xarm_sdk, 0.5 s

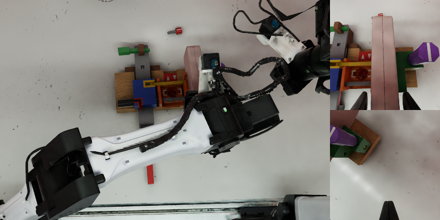R 304 -276 147, 21 26 -94, 65 -76 -6, 0. L 270 -115 119, 67 7 -74, 6 -100 -4, 42. Camera 0 0 854, 31 -5 -95, -3 -100 4
right.set_servo_cartesian([304.2, -276.2, 146.7, -176.1, -19.3, 39.3])
right.set_gripper_position(0)
left.set_servo_cartesian([270.2, -115.1, 118.9, -177.0, -42.5, 1.4])
left.set_gripper_position(393)

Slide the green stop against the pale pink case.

right.set_servo_cartesian([330.0, -211.5, 97.1, -176.9, -33.7, 84.0])
left.set_servo_cartesian([271.6, -24.1, 167.5, -179.8, -21.3, -23.0])
left.set_gripper_position(389)
